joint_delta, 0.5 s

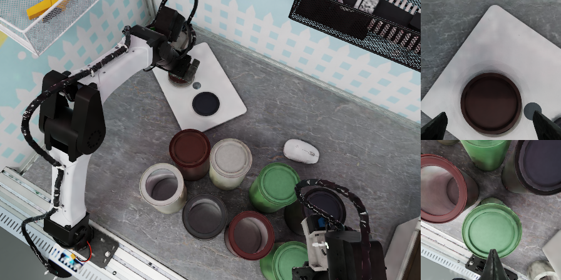R joints 33 69 73 -79 0 0, 192 -182 199, 20 13 -97, 53 -85 0, 0. L joints 3 130 110 -43 0 1, 551 333 64, 45 3 -89, 4 -100 -1, 99. Camera 135 5 762, 33 17 -93, 48 -88 2

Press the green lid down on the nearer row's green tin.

L501499499521503493501
